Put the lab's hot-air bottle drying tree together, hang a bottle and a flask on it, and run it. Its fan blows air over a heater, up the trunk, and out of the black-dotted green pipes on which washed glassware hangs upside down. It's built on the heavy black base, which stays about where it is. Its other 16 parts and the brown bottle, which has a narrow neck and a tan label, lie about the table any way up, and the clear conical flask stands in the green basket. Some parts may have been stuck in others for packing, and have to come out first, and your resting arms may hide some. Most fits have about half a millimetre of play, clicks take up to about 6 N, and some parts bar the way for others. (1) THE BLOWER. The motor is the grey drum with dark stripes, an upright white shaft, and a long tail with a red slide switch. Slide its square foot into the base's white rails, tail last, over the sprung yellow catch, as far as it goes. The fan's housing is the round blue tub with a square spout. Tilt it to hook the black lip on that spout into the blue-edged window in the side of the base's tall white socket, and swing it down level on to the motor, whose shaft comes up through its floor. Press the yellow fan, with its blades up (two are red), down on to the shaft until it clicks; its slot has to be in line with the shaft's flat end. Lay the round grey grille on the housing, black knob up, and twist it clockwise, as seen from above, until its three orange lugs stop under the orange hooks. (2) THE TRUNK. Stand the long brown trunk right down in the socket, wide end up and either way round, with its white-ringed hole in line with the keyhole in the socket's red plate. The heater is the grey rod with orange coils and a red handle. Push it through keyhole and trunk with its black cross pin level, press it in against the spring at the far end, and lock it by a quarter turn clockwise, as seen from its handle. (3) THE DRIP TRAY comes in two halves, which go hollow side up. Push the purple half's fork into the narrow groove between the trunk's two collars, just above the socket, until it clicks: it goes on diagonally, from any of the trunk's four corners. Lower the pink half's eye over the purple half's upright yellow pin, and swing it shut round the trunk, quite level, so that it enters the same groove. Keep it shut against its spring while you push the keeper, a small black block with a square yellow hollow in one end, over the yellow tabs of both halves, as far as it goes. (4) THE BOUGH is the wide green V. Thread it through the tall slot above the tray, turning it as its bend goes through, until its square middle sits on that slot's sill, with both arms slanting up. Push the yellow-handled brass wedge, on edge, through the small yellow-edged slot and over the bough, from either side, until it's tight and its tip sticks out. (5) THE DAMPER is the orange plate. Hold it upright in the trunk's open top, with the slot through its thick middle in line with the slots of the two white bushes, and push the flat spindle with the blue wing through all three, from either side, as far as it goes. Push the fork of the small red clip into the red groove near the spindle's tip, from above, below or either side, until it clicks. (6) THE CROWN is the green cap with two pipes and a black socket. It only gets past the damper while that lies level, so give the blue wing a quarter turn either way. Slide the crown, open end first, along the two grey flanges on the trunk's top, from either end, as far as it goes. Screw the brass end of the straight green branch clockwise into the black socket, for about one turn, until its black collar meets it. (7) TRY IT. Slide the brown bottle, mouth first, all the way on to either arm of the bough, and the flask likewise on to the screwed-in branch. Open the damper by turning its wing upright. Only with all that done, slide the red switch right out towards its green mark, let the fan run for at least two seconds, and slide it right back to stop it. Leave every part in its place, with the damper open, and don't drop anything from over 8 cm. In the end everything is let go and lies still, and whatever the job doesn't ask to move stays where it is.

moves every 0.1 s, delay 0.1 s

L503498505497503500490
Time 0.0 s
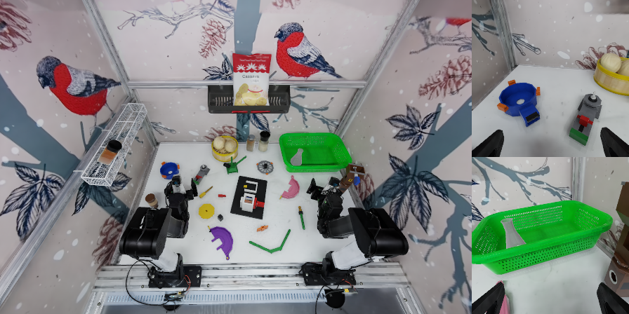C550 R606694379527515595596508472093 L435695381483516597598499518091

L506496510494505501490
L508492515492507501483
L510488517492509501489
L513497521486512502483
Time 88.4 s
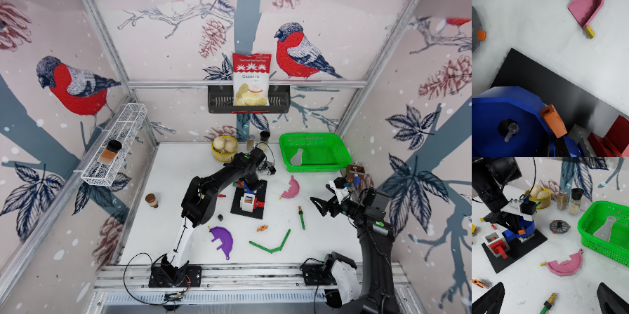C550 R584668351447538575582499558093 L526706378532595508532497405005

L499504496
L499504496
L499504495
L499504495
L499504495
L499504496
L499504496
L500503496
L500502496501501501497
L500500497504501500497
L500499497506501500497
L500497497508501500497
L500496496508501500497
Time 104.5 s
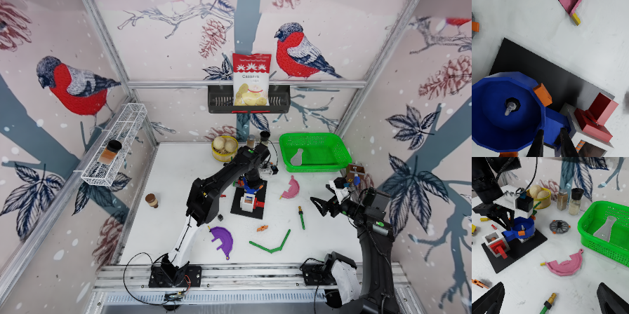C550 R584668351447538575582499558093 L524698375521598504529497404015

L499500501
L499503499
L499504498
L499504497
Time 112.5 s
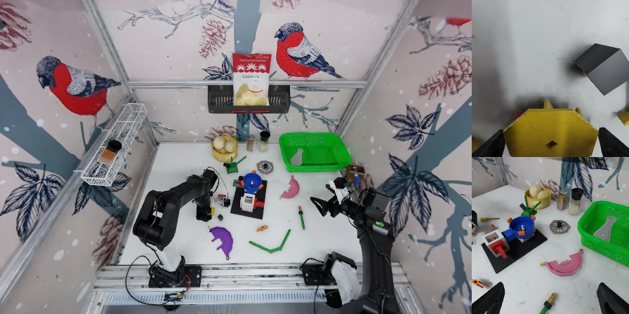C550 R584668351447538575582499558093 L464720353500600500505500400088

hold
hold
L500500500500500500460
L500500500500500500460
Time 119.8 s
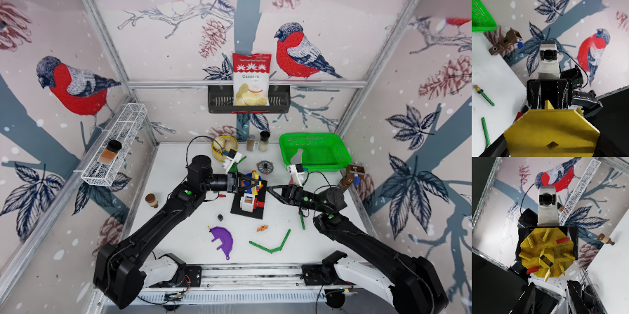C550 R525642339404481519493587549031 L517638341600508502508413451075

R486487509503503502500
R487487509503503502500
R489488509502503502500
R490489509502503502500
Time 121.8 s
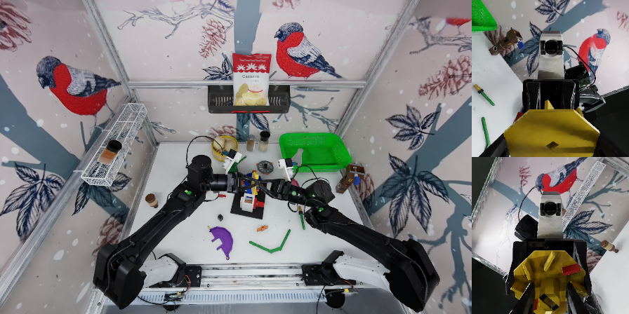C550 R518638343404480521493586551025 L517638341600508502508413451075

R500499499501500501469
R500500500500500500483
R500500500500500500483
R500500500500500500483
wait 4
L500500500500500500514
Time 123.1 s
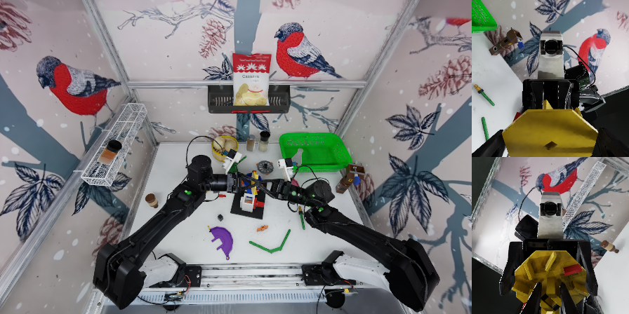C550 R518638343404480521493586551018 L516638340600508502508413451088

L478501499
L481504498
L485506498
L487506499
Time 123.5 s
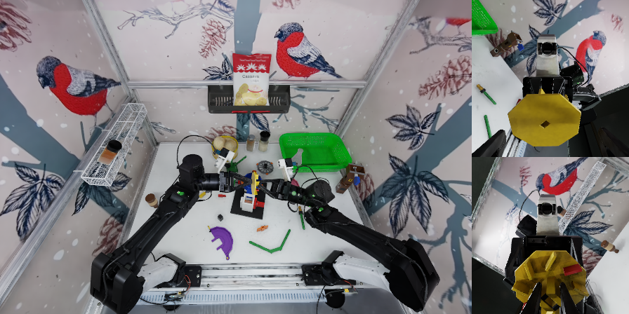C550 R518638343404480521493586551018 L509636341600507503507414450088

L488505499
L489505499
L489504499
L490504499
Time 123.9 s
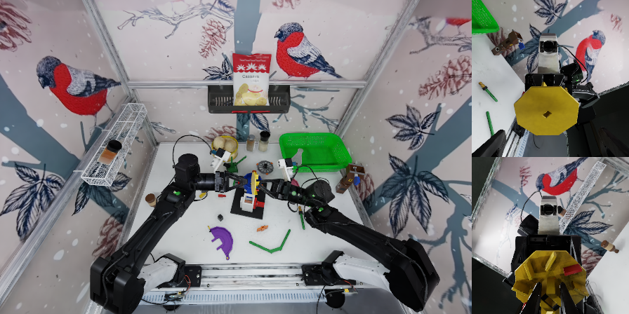C550 R518638343404480521493586551018 L507636340600507502507413451088

L493505499
L495505499
L497505500
L497505501
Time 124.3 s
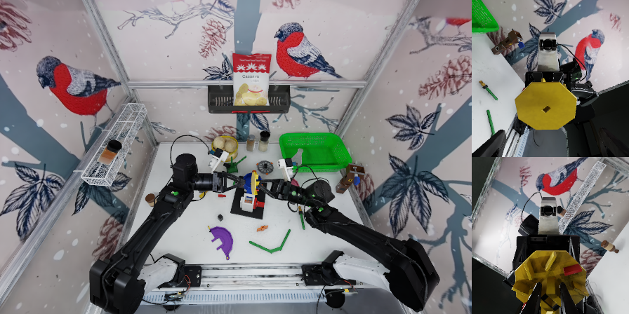C550 R518638343404480521493586551018 L506636340600507501507413450088

L497505501
L497505501
L498504501
L499502500
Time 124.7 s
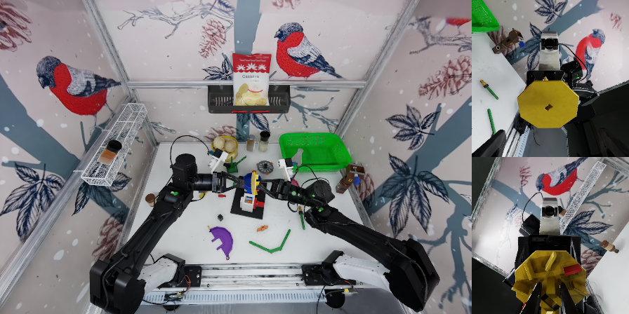C550 R518638343404480521493586551018 L505637340600508502508413451088

hold
hold
hold
L487507503505496505500
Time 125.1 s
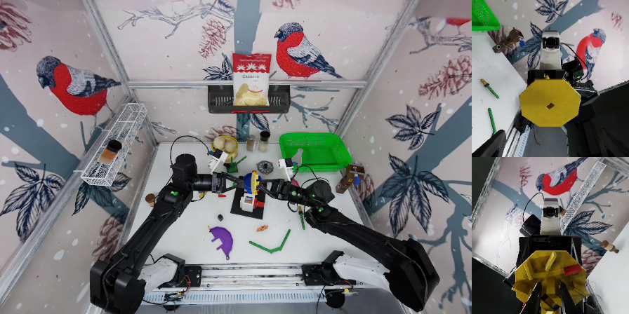C550 R518638343404480521493586551018 L505638340600508502508413451088

L475514505510492510500
L466519505514489514500
L464519503516489516500
R500509508501500492490 L464522503517489517500
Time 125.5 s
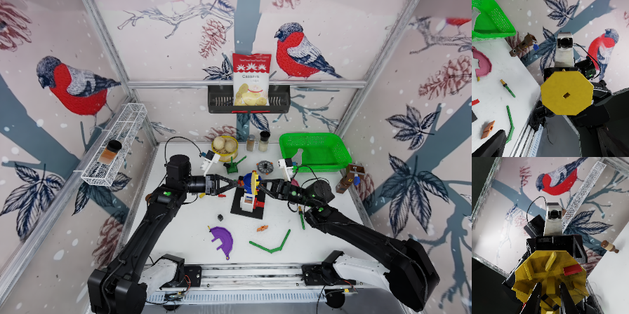C550 R518638343404480521493586551018 L496642342598517513521420444088

R500517516501500484490 L463525504517489518500
R500525522502499477490 L463526505517489518500
R499534525501498473490 L463525505517489518500
R498544523498496470490 L463525504518489518500
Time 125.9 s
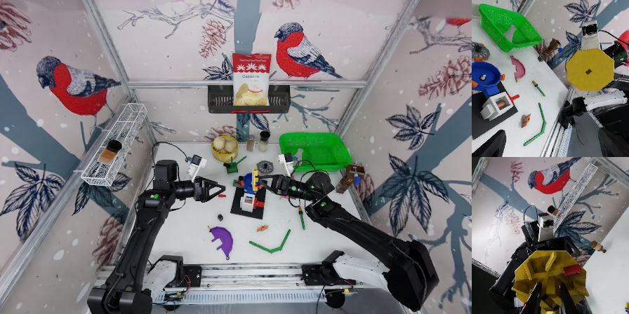C550 R518639350403496523510582556018 L481649345590529532544438435088

R498550521497496469490 L463527504517489519500
R500550519497496469490 L462529505516488519500
R502549518497496469490 L462528506515488519500
R504549519497496469490 L462527507515488518500
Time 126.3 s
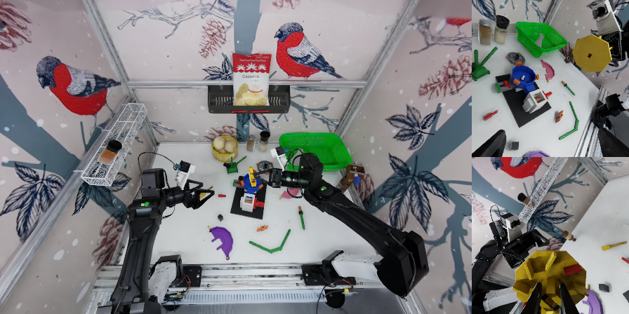C550 R517649358405524521532576557018 L469657346578537550562458434088

R505549520497497469490 L462525507515489518500
R507549519497498469490 L462525507516489518500
R508550518497498469490 L462523508517489518500
R508549518498498469490 L461521509518489519500
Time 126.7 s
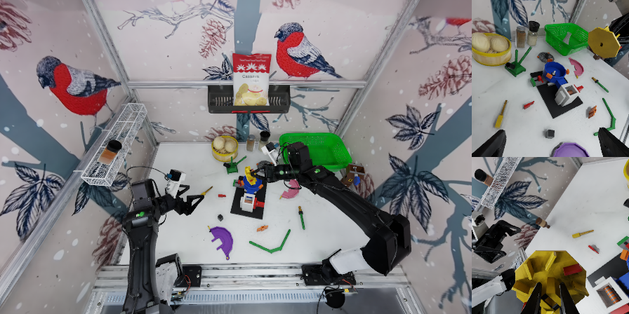C550 R517659367416549521552564557018 L457666347564540566576478439088

R509548519498498469490 L461518511518489519500
R509549518498498469490 L473510510514493515500
R508548516497498470490 L485503508509497510500
R508549516497498470490 L494497506506500506500
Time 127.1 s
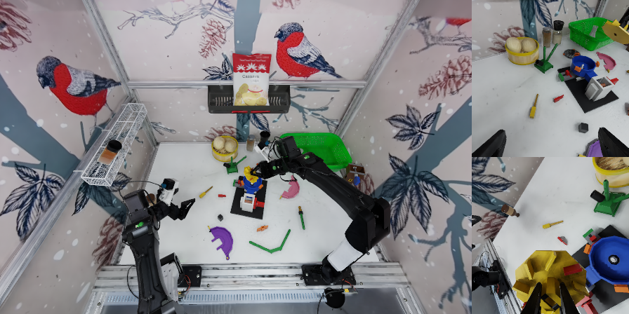C550 R518669375433571521567546559018 L449670349554539575582495443088

R509548517497499470490 L496497505503500503500
R510547517497499469490 L497498504
R511547517497499469490 L498499503
R511546517497499469490 L498498503
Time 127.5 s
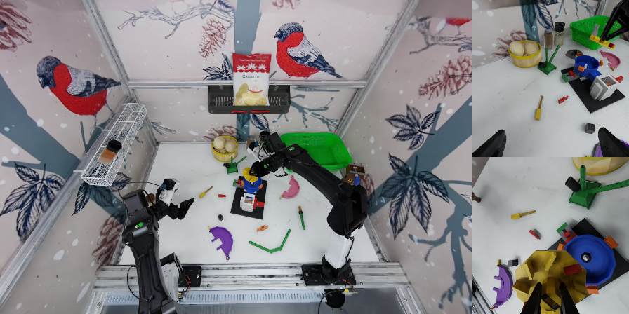C550 R518680383454586522576525560018 L449669349554538575582498443088

R512544514497500471490 L499498502
R513537508496500477490
R514533503496500480490
R512528502496500484490
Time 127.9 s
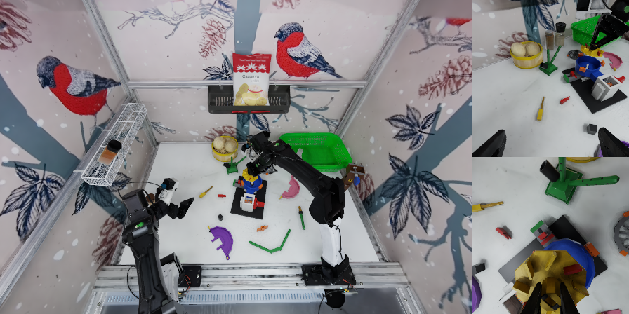C550 R519688388471593522579510561018 L448669350553538576582499443088

R509526502496501486490
R507526501496500488490
R506524498495500490490
R506522496495500492490
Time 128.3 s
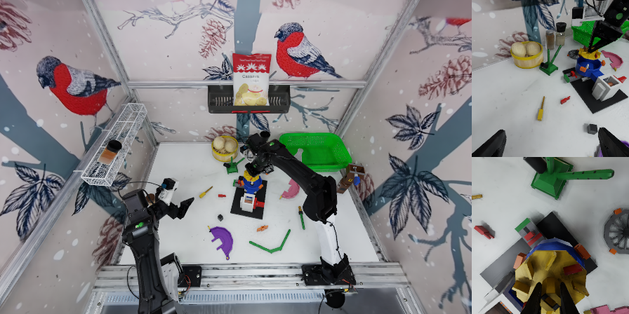C550 R520692390481595523579501561018 L448669350553538576582499443088

R505521495495501495490
R504521495495501496490
R503524494495501496490
R503525494495500497490
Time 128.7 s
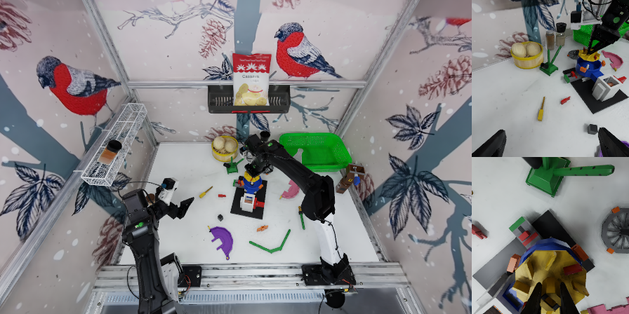C550 R520693391483596524579499561018 L448669350553538576582499443088

R503524493494500497490
R503520494495500497490
R502517495495501498490
R502517494495501498490
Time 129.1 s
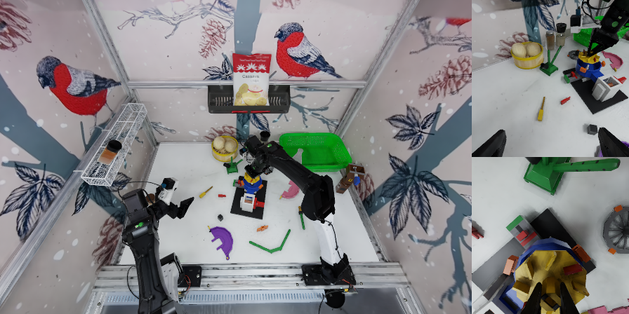C550 R520695391484596524579498561018 L448669350553538576582499443088

R503517494495501498490
R503516494495501498490
R502513495496501498490
R501507497
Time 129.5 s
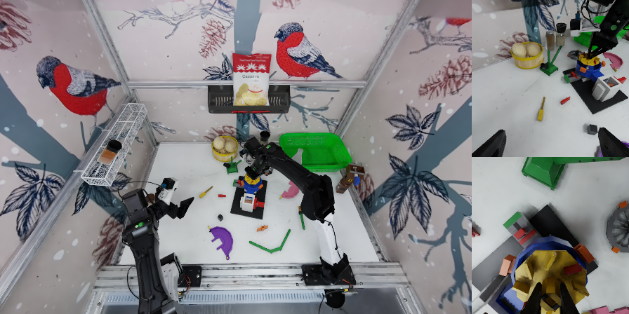C550 R521699390486597521579499561018 L448669350553538576582499443088

R500502498
R500499498
R500499498
R500499498
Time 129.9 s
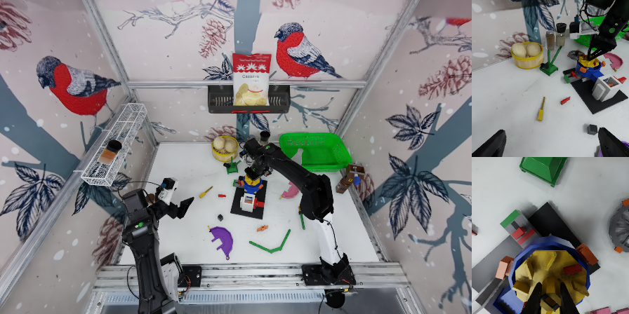C550 R521699390486597520579499561018 L448669350553538576582499443088

hold
hold
hold
hold
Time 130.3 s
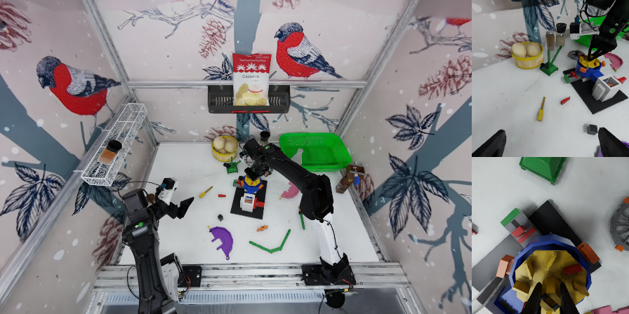C550 R521699389486597519579499561018 L448669350553538576582499443088

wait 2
R500501501501499502490
R500504500502499503490
R500505500502499502490
R499499502502499503490
R497492504504499504490
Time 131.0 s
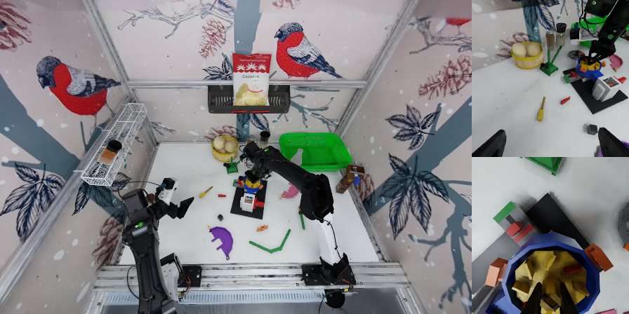C550 R521703388487598518579499561018 L448669350553538576582499443088

R498494503503499503490
R499495502503499503490
R500494502503499503490
R500493502502499503490
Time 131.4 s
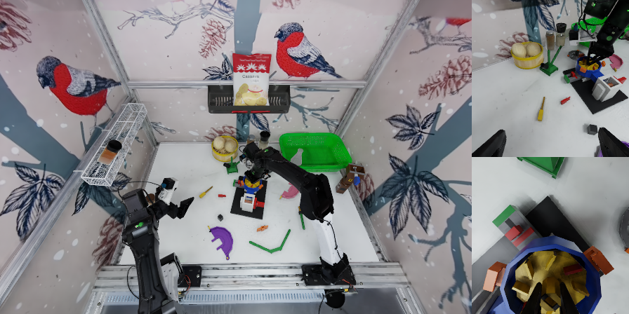C550 R521705389486597519579499561018 L448669350553538576582499443088

R500490502502499503490
R500489501502499503490
R500489501502500503490
R500489501502500503490
R500489501502499503490
R500489501502499502490
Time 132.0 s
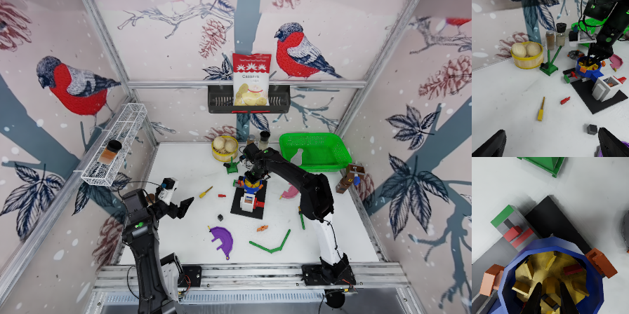C550 R521706389486597519579499561018 L448669350553538576582499443088

R499489501502499502490
R499490500
R499493500
R500498501
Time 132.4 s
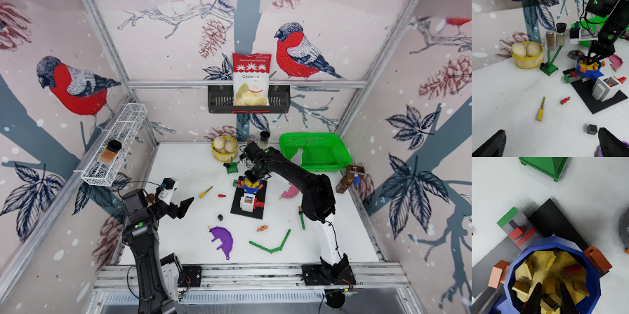C550 R520702389483596520579501561018 L448669350553538576582499443088

R501503501
R501504501
R501504501
R501504501
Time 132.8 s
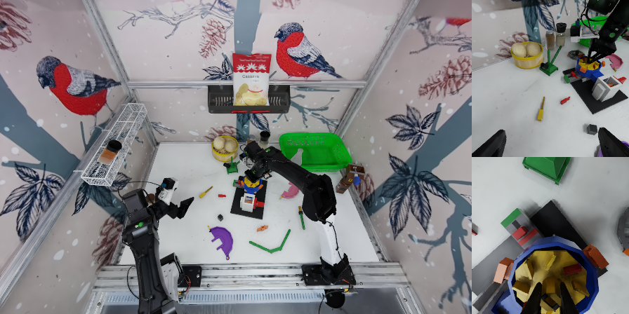C550 R520702389483596520578500562018 L448669350553538576582499443088

R501504501
R501504501
R500504501
R500504501
R500504501
R501501501
R502499500
R502500500
hold
R502502500
R502503500
R502503500
R502503500
R502503500
R502503500
R502503500
R501502500
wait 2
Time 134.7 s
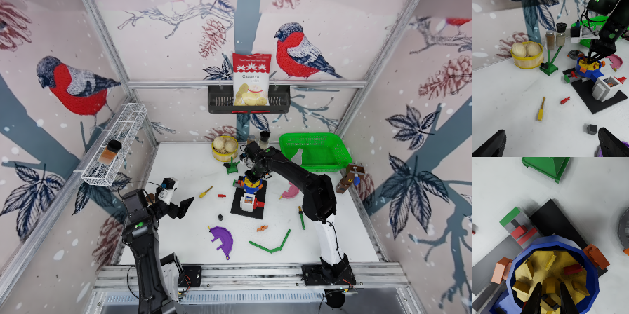C550 R521702389484597520579500562018 L448669350553538576582499443088

hold
R500502500
R500503500
R500504500
R500504501
R501504501
R501504501501501500490
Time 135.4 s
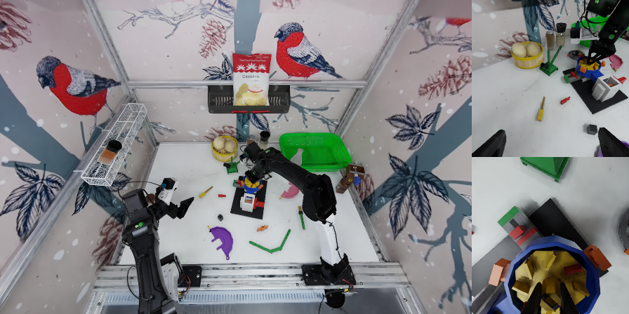C550 R521703389484597520579500562018 L448669350553538576582499443088

R500504500
R500502501
hold
hold
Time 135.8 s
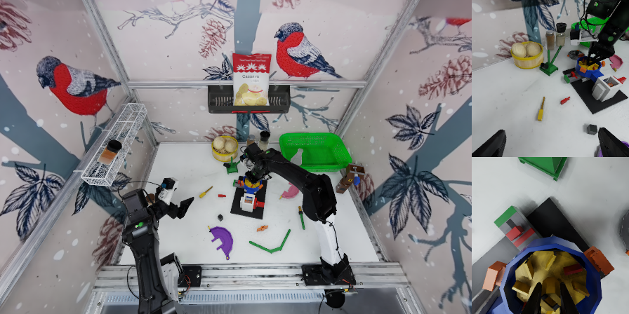C550 R521705389484597520579500562018 L448669350553538576582499443088

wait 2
R500502500
R500504500
R500506500
R500507500
R500507500
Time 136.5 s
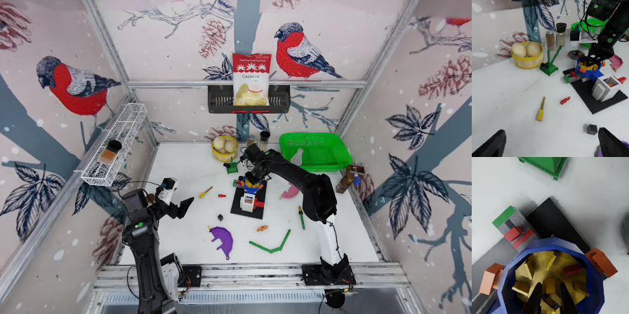C550 R521706389484596521579500562018 L448669350553538576582499443088

R500508500
R500507500
R500506500
R500504500
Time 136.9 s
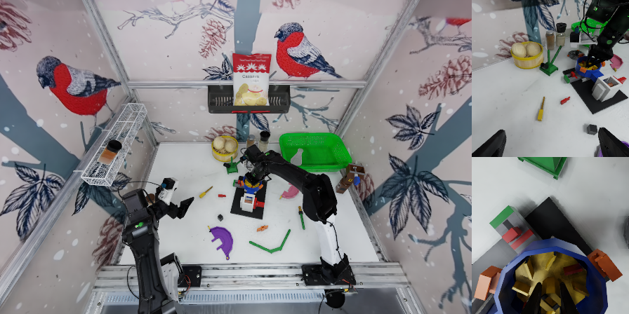C550 R521707389483596521579500562018 L448669350553538576582499443088

R500504500
R500503500
R500503500
R501502500
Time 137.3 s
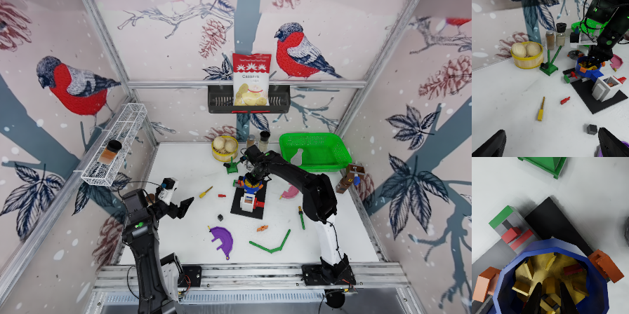C550 R521708389483596521579500562018 L448669350553538576582499443088

R501502500
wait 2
R500503500
R500504501
R500504501
R501504501
R500503501
R500504501
R500503501
R500503501
R500503501
R500503501
R501503501
R500503501
R500503500
R500503500
R500503501
R500501500
R500499499
R499499499500500500514
R500499500500500500513
R500499500500500500512
